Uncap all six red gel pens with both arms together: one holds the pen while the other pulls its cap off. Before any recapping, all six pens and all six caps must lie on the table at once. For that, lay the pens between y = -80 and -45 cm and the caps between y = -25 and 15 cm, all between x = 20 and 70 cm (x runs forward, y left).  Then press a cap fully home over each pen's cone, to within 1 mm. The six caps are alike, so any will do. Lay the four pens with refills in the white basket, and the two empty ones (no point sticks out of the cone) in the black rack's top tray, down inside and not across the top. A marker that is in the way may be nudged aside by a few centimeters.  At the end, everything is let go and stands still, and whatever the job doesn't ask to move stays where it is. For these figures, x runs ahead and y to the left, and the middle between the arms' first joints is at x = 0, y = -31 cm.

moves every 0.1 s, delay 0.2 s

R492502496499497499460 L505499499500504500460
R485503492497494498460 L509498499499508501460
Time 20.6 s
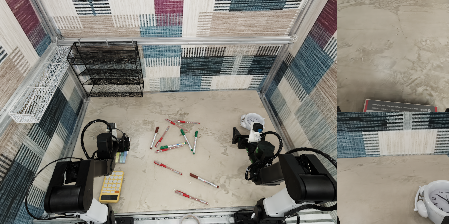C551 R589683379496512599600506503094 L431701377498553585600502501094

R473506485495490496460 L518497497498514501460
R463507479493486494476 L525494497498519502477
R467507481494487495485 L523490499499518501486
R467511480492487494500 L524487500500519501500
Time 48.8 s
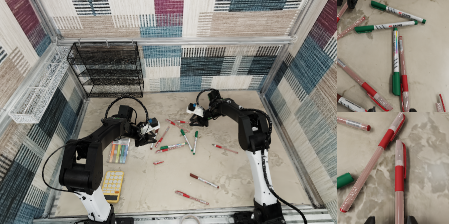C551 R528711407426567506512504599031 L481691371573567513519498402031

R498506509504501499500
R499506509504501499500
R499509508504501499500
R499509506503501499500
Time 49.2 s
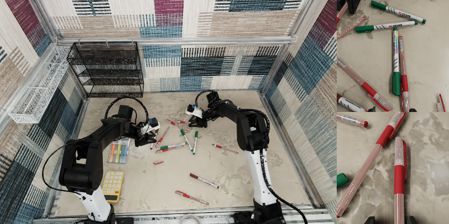C551 R527713407426567507512503599031 L481691371573567513519498402031

R500509505
R500508504
R500508503
R500508502
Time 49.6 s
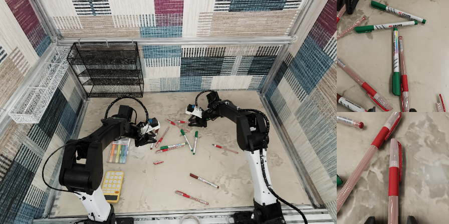C551 R527713409425566508512501599031 L481691371573567513519498402031

R500508502
R501508501
R501507500
R501507500
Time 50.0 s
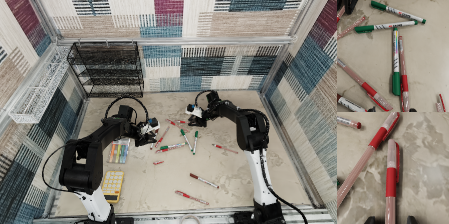C551 R527713409425566509512500599031 L481691371573567513519498402031

R501507499
R501507499
R501507499
R501507499499500498495
R501507499499500498495
R501506499499500498495
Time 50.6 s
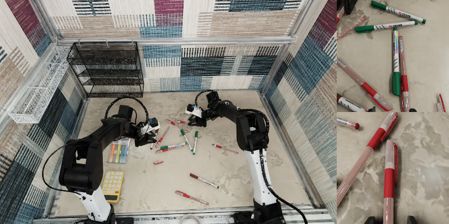C551 R527713409425566509512500599029 L481691371573567513519498402031

R502506499499500498495
R502506499499500498495
R502506499499500498495
R503506500499501497495
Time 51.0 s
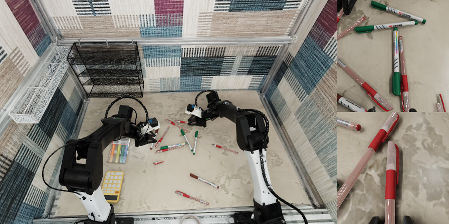C551 R526713409425565509512500599022 L481691371573567513519498402031

R503506500499501497495
R503506500499501497495
R503506500499501497495
R504506500499501497495
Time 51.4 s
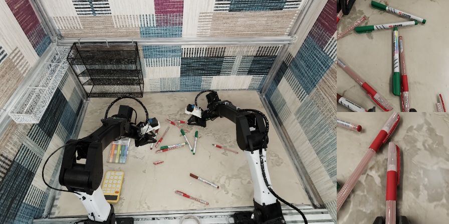C551 R526713409424565509512501599016 L481691371573567513519498402031

R504506500499501497495
R504506500499501497495
R504506500499501497495
R504506501499501497495
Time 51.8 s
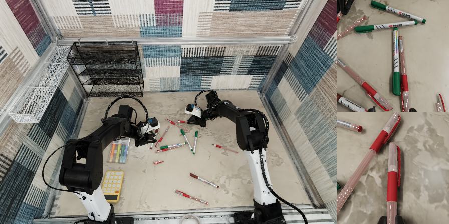C551 R526713409424565508511501599008 L481691371573567513519498402031

R505506501499501497495
R504506501499501497495
R504506501499501497508
R504506501499501497500
R505506501499501497500
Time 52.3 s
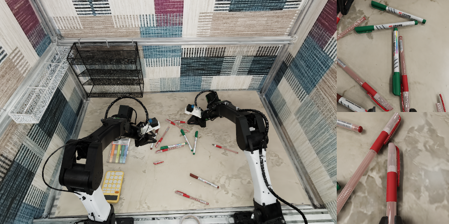C551 R526713409424565508511501599008 L481691371573567513519498402031

R505506501499501497500
R505506500499501497500
R504506500499501497500
R505506501499501497500
R505506501499501497500
R504504501499501497490
R504502501499501497493
R505502501499501497493 L505499503500501500500
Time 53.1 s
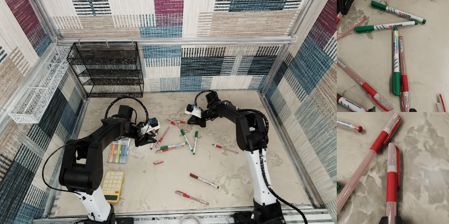C551 R526713409424565508511501599008 L481691371573567513519498402031

R505502501500501497493 L510499507500503500500
R505498501 L513498511500504500500
R505494501 L516499509500504500500
R505486501499501497493 L517500505499505500500
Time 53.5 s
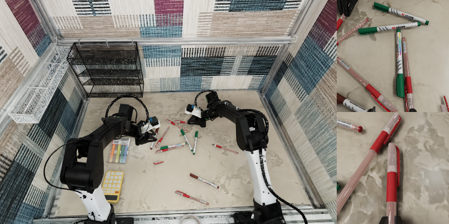C551 R526713409424565508511501599008 L483690374573567513518500402031

R504478501 L517500504498505500500
R504463502 L516500506498505501500
R504450502 L516500505498505501500
R503450502 L512501501497504501500
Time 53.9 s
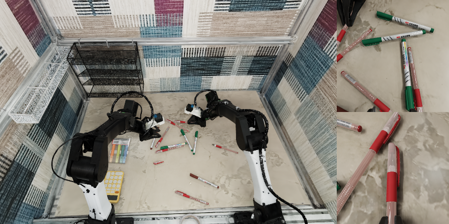C551 R526712409427568508512502599008 L488690378574567511514501401031

R500440499503499503493 L512502500497504501500
R499431496504498505493 L512502501497504501500
R496433486505496506493 L515501504498505501500
R494435478507494507493 L516501504498505501500
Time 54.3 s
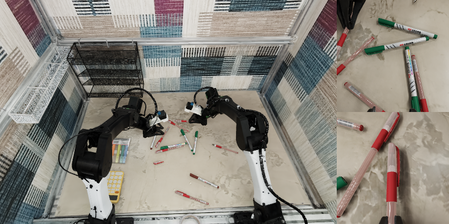C551 R528710407430572504514507599008 L491689381574567508511500401031

R492441468508492508493 L516501504498505501500
R490449465509491508493 L515502502497505501500
R489455475509492509493 L511502500497504501500
R489458483510492510493 L509503497497504501500
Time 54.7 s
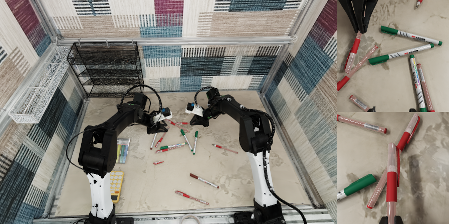C551 R528705398431573500510509599008 L496689385574567506507501400031

R490458488511493510493 L507503495497503501500
R491458487510494510493 L506502496498503501500
R490455488510494511493 L506502496498503500500
R488453492511494511493 L505502496498503500500
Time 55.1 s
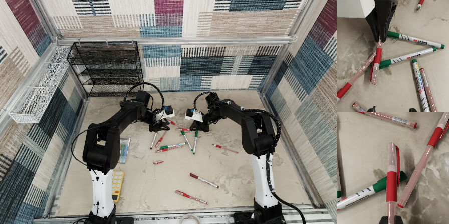C551 R528707391432573496506510599008 L498689387574567504505500400031

R489454495510495511493 L505503496498502500500
R489455495510495511493 L506503495497502500500
R490456495509495511493 L506502495498503500500
R490456494509495511493 L506501496498503500500
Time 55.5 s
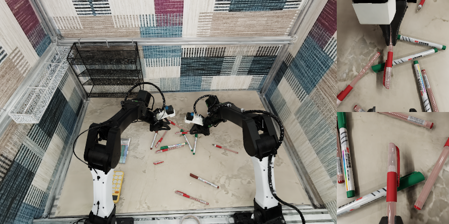C551 R527707387431573496503509600008 L499689387574567503504501400031

R490456496509495511493 L505502495498502500500
R490455499509496511493 L504502494497502500500
R490455501508497511493 L504502493497502500500
R490454502508497511493 L504502494497502500500
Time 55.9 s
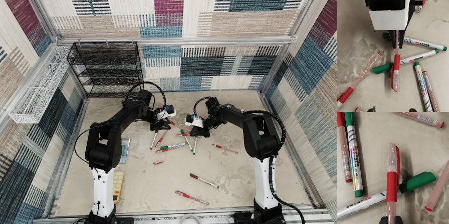C551 R527708385431572495501508600008 L500689388574567503503501400031

R491454502508497510493 L504502494
R491454502508497510493 L503502494
R491454502508497510493 L502501496
R492458502507497510493 L501500498
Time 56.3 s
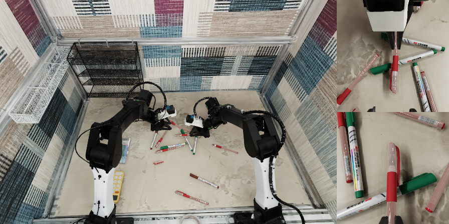C551 R527707385431572495501508600008 L500689387574568501502499400031

R493467501505498508493
R496481501503499505493
R498492501
R500498502
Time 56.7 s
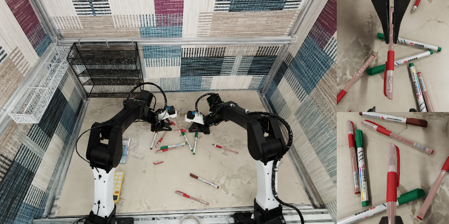C551 R524697385425566498498501600008 L501689386574567500502498400031

R501500502
R501500502
R501500502
R501500502
R501500502
R501500502
R501500502
R501500502
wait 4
L507505501
L512510502
L516513502501500501500
L515513503
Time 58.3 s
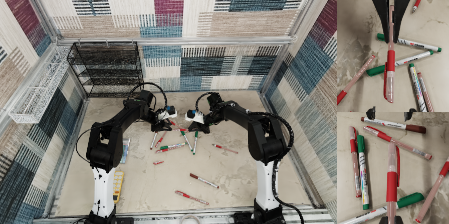C551 R524696385424565498498501600008 L502690386574567500501499400031

L511511504
L506509505
L503510505500498502500
L501511504500498502500
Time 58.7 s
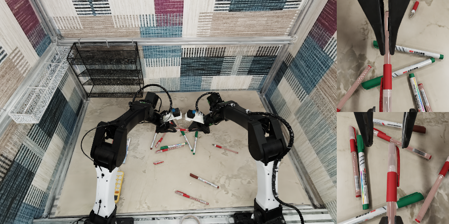C551 R524696385425566498498501600008 L507693386575566498499499400031

L501513504500498502500
L501512504500498502500
L501511503500497502500
L499509502500497503500
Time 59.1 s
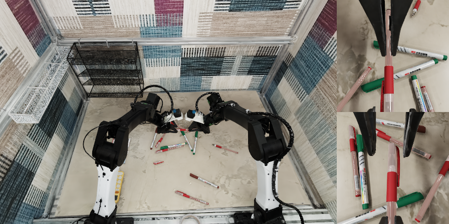C551 R524696385425566498498501600008 L508695387575566498498499400031

L498507501500497503500
L497508500499498503500
L496508500499498503500
L496508500499498503500
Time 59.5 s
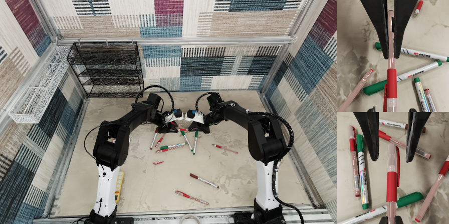C551 R524696385425566498498501600008 L509695387575566499499500400031

L497507499499498503500
L497506499
L499503500
hold
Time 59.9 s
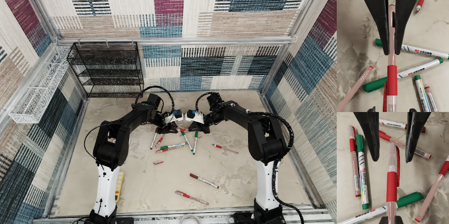C551 R524696385425566498498501600008 L508697387573568499500499400031

hold
hold
hold
hold
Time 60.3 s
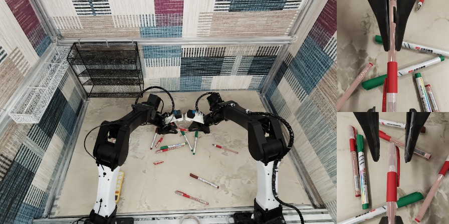C551 R524696385425566498498501600008 L508697387573568500501499400031

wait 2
L500499500500500499469
L500498500500500499469
L500499499500500499487
L500499499499500499488
L500499499499500499488
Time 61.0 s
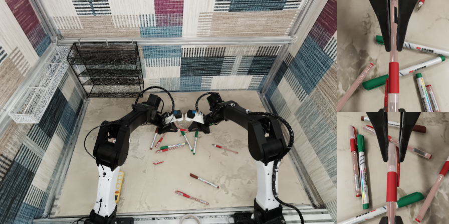C551 R524696385425566498498501600008 L508697387573568500501499400013

L500499499499500499488
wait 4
R503500500 L497499499
R507500500 L493499499
R514500500 L486499499
R521500500 L480499497
R531501500 L470499497
R541500500 L459498497
R548501495500503500493 L456498488501499501490
R540500485500503501493 L468495475502499502490
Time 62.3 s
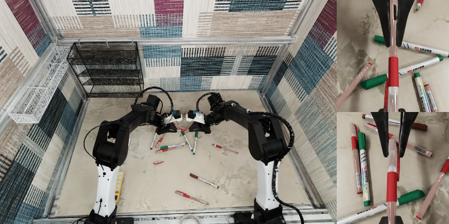C551 R530697386425567499499501600008 L503699388574567500502497400013

R531500470498504501493 L484489467504499501490
R525500468499504501493 L493484470508499500490
R526500470499506502493 L494485475509497499490
R529502474500508502493 L494489476508495500490
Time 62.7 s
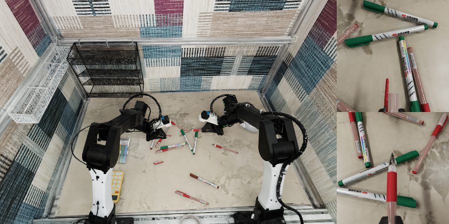C551 R543697382426567504506501600008 L493701377573568499506492400013

R531504473500509501493 L493491476507494500490
R531505472499509501493 L493492475507494501490
R531505471499509501493 L492494473507493501490
R533507470499510501493 L490495472507492502490
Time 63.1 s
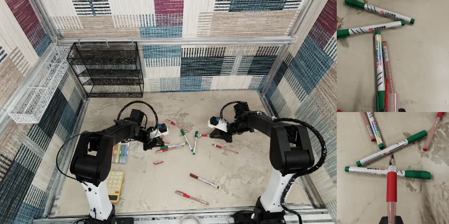C551 R553697374427567512516500599008 L490701365574567503510493401013

R523507476499507501493 L492496483506493502490
R522510476499507501493 L492498484506493502490
R523513475499506501493 L491501481507492502490
R523515472498506501493 L490503475506493503490
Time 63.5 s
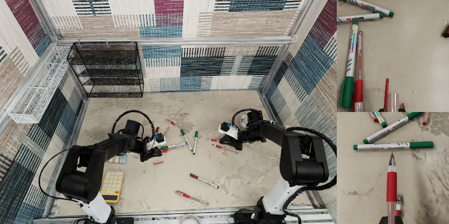C551 R563698369429567520527499596008 L488700355575566508516494401013

R520517476498505501493 L490506475506492503490
R513518481499503501493 L490508482507492503490
R508520482499502502493 L490512482506492503490
R506516485 L492508490506493503490
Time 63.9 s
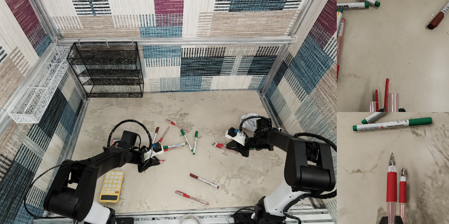C551 R571703363431568525534499594008 L485704342574567512521493403013

R502516489 L495508501507495502490
R498516491 L497510508507496502490
R496519490498499502493 L497512509507497502490
R496518488496499503493 L497511508505497503490
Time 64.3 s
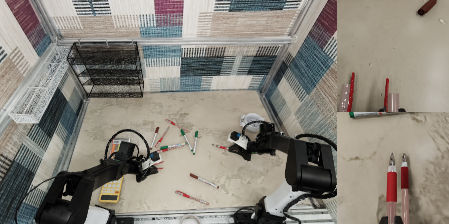C551 R573706362432568529536496593008 L484708337573566515525494403013

R496518488495499503493 L498510508505498503490
R496517489495499503493 L498508510506498503490
R496518488495499503493 L498510508505498503490
R495518487495499503493 L497510507505498503490
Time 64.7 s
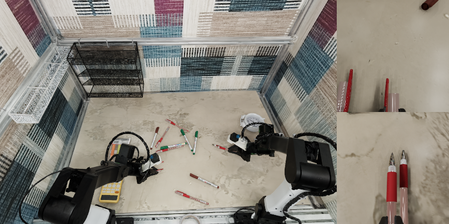C551 R574708363433568529536496593008 L484711337573566516526495404013

R495518486495499503493 L498510507504499503490
R495517487495499503493 L498509508505499503490
R495514487495499503493 L498506508505499503490
R495512487495499503493 L497503507505499503490
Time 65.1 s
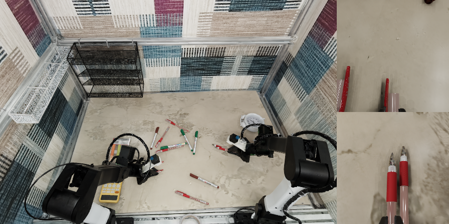C551 R574711362433568529536495593008 L484714337573566516526494404013

R495511486495499503493 L497502506504499503490
R495511486494499503493 L497502506504499503490
R495511485494499503493 L497502505504499504490
R496508488495499503493 L497502505504499504490
